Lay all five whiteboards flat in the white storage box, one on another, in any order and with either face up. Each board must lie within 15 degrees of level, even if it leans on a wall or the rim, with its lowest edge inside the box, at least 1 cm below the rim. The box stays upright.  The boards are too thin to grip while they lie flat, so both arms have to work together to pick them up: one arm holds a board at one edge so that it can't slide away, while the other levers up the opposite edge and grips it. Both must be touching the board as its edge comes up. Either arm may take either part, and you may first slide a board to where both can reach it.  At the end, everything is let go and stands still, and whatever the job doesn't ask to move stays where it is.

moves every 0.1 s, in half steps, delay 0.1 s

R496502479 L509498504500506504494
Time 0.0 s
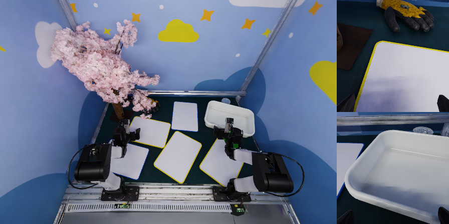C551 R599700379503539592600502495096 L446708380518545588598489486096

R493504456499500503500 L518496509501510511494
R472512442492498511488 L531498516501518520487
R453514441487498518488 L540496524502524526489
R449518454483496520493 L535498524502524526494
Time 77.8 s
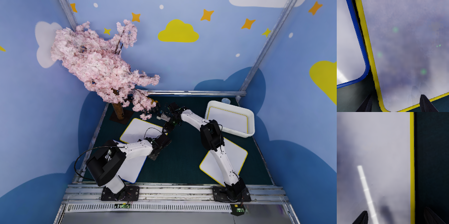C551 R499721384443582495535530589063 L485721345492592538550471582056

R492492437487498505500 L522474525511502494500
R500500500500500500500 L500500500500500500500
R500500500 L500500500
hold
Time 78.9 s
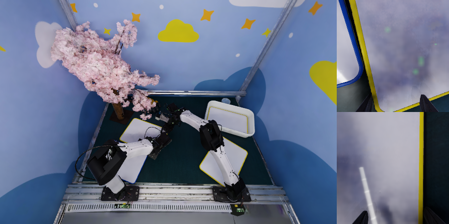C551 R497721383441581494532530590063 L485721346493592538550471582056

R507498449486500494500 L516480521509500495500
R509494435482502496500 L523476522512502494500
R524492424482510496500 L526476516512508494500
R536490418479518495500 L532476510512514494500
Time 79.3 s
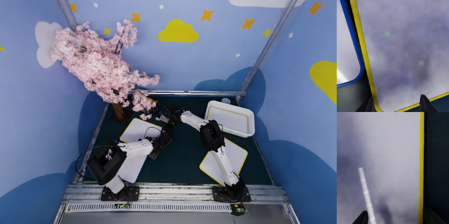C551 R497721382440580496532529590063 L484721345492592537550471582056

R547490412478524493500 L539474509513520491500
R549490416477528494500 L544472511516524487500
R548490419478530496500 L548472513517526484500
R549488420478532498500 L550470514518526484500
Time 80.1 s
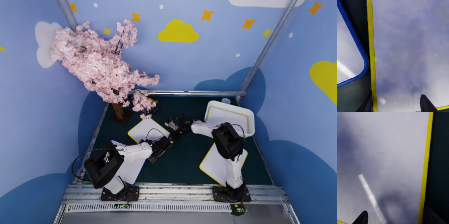C551 R513721368442581511557530576063 L486722339496594535568477570056

R538486435485534501500 L563470521517528477500
R536486436485534501500 L565470520515528476500
R534486439487532500500 L565470520515528476500
R531486443488530502500 L567470519516528474500
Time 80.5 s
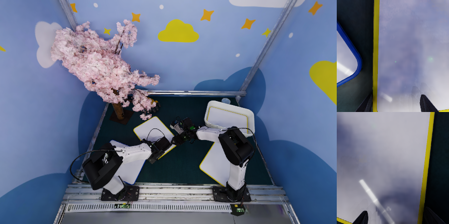C551 R518721362444581517567532567063 L487722338499594535575478563056

R524486451489526501500 L566470522516524474500
R518484457490522503500 L564468523516522474500
R513490468490516503500 L559472521515516476500
R510496477492510502500 L554476521515510476500
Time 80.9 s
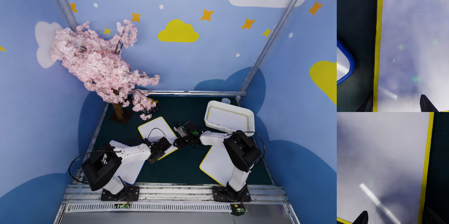C551 R522721358447582523575532558063 L488722338503594534580477556056

R522498491495512498500 L540482515512506480500
R534502500498514492500 L528490510510506486500
R534502500498514492500 L528490510509504486500
R540494504498514492500 L521484505507504487500
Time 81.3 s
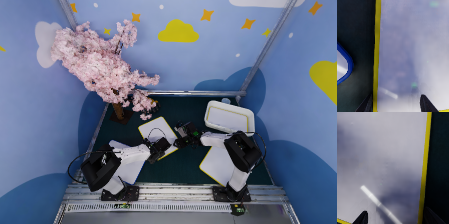C551 R522721358447581524576533556063 L489722338504594535581476554056

R547488507498514492500 L514480502505504488500
R547468507498512492500 L511460499505504488500
R549448508498512492500 L508442498506504490500
R543450509500512491500 L507448496505504493500
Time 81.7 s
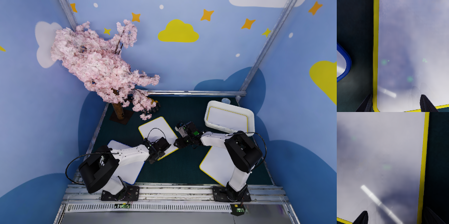C551 R524721358448582523577533555063 L489720338507593536581473553056

R530450514504510495500 L505462497
R516452521511508499500 L506478499
R512450523513506502500 L508484498
R510450524513506504500 L510482502
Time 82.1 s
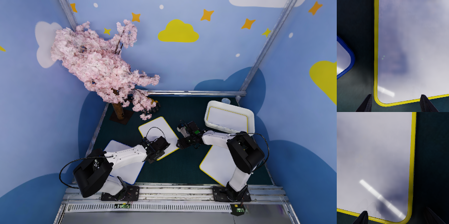C551 R528721356453586520580531552063 L489716337508593537580472552056

R509450527513506504500 L510482502
R503452528514506506500 L509482504
R496456527514504506500 L508486503
R491466521513500507500 L505494502
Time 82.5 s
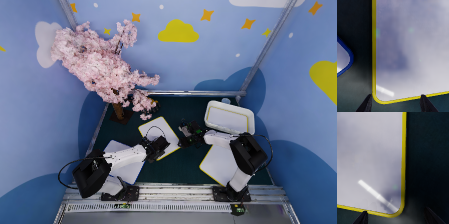C551 R530718357455586523581529550063 L490714338510592538580470552056

R490480516507500505500
R494492510
R495496507
R496498505
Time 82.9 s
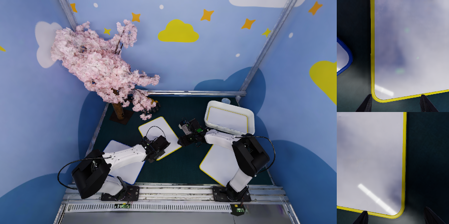C551 R529715359453585526581529551063 L490714337510592538580470552056

R496500502
hold
hold
hold
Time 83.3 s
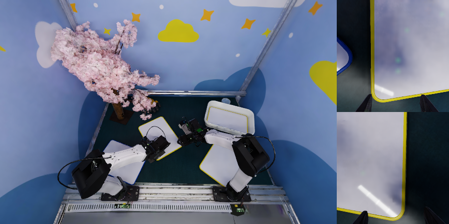C551 R529715359453584526581529551063 L490714337510592538580470551056

R499504498
R499504498
R499504498
R499504498
R499504498
R501504497
R496500505506502499500 L498486501503500496500
R489494510512504498500 L496474500506500495500
R480500522526510498510 L491470500515498485500
R472508528535516498510 L484474499521498480500
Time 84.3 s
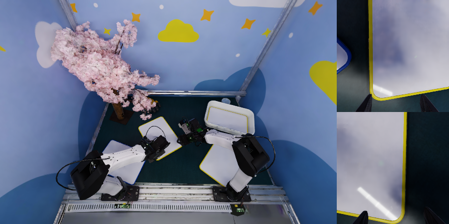C551 R528714361453582531581527552067 L490711338513590541579466550056

R469514527541522501514 L475498495525498478500
R471514531542526503509 L475514500527498479500
R475510531545530508513 L483526507524498481500
R476502533547532512509 L491528514523496483500
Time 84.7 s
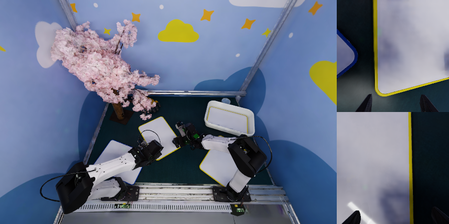C551 R522716363454575548584518551085 L486713334523584549575453546056

R482492525546534519512 L499528519519496488500
R484484522546534523507 L501528520516496492500
R491478514545536526500 L499528516511496494500
R495476507545536531500 L496534509506496499500
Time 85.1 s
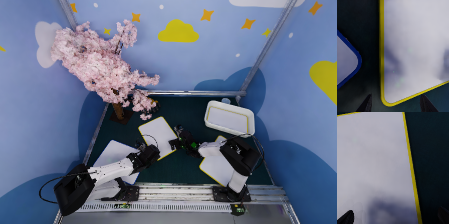C551 R518718364456560567588515545096 L486718335527580553573447543056

R502482504538532530500 L494524505
R508486503530528527500 L495514507
R511494508523522522500 L488514502
R509500509516516517500 L484516499
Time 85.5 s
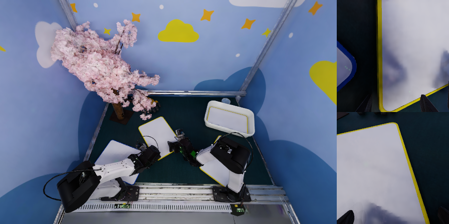C551 R518719364459546578591518538096 L487719336528579555572445542056

R507506505510512511500 L486516498
R508510498505510506500 L485516497
R511512494502508504500 L485516497498498505500
R511518492 L486516494497498506500
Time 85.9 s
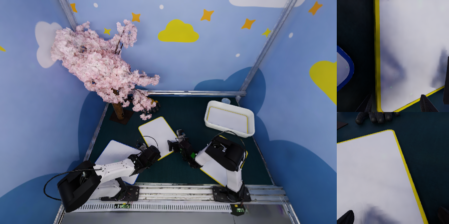C551 R517720365459542581591520536096 L487719337528577557571443542056

R512524489 L485516492495498507500
R512528489499504498500 L485516492494498505500
R512522489 L486516491494500505500
R512522489496504497500 L486516490494500505500
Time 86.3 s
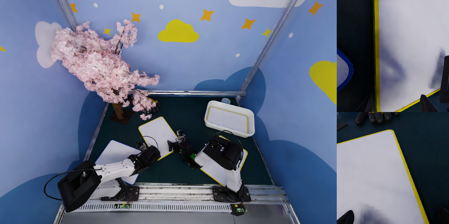C551 R517721365459540582591521536096 L487719337528577557571443541056

R513524486495504496500 L488514490494500505500
R513524486495504496500 L488514490494500505500
R513524486495504496500 L488514490494500505500
R513524486495504496500 L488514490494500505500
R513524486494502497500 L488512490494500505500
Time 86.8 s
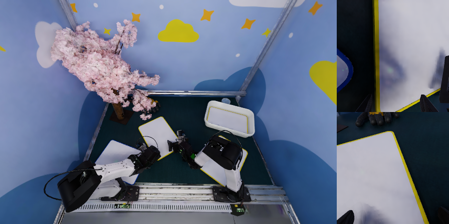C551 R517720365459539582591521535096 L487719337529577557571443541056

R511524487493502495500 L488512490494500505500
R511524490493502495500 L488512490494500505500
R509526491492502493500 L488514490494500505500
R509526491492500493500 L488514490494500505500
